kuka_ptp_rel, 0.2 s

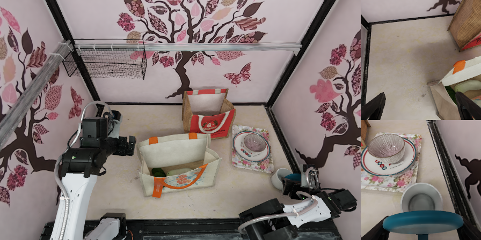R joints -76 48 29 -44 -48 -57, 165 -447 125, 79 -10 -60, -12 -99 1, 86. L joints -4 58 77 -63 5 5, 266 277 308, 71 -12 -70, -17 -99 0, 95. Camera -124 68 896, 64 -3 -77, -2 -100 2

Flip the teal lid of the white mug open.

R: PTP_REL {A1 -5.65, A2 0.66, A3 -3.35, A4 1.64, A5 -7.82, A6 -5.16}
R: GRIP(45.0)
L: GRIP(96.4)
